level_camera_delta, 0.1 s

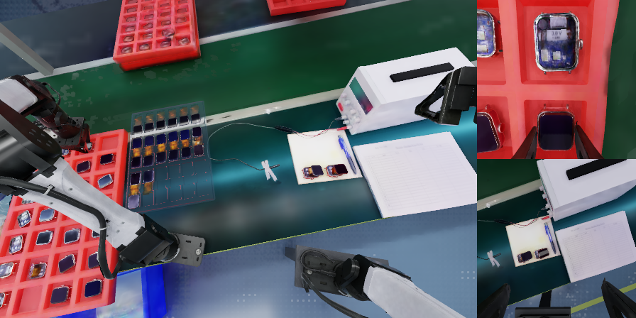R 308 250 171, 8 88 46, 99 -1 -16, 92. L -557 528 285, -24 97 -6, -17 2 99, 36. Camera 547, -7 92 38, 100 7 0

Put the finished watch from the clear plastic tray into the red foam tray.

R500500500500500500501 L500500500500500500512
